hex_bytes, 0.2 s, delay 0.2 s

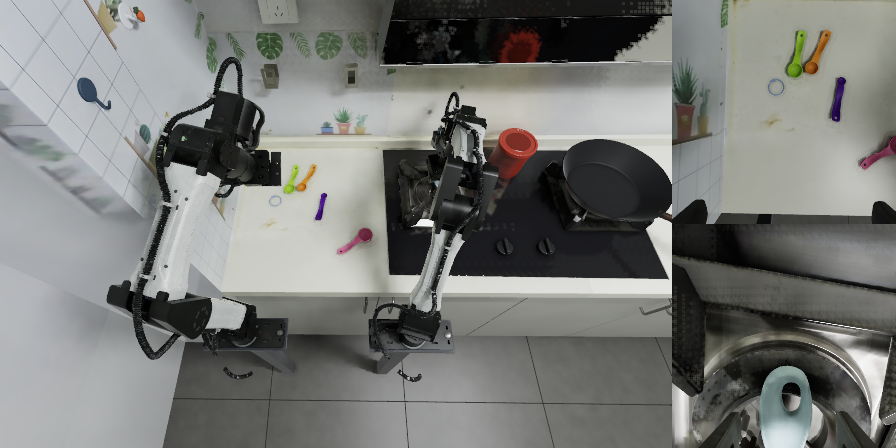R 292 832 611, -2 99 15, 99 0 14, 56. L -190 583 445, 2 88 48, 100 -2 0, 94. Camera 887, -2 88 48, 100 2 0

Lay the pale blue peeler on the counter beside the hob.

7F38008137EA7F87F6665800800800800800800000
